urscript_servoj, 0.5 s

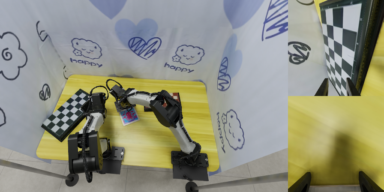R joints 56 129 95 -38 11 29, 305 167 14, 33 15 -93, 43 -90 1, 75. L joints 12 61 20 -7 -42 57, 222 394 95, 35 76 -54, -28 -47 -84, 27. Camera -185 24 889, 55 2 -83, 7 -100 2
servoj([0.9818, 2.2565, 1.6647, -0.6582, 0.1846, 0.4988]) # right
rq_move(51) # right
servoj([0.2102, 1.0678, 0.3557, -0.1168, -0.7379, 1.0026]) # left
rq_move(181) # left

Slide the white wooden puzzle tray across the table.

servoj([1.0120, 2.1697, 1.4908, -0.5244, 0.1428, 0.4239]) # right
rq_move(54) # right
rq_move(178) # left
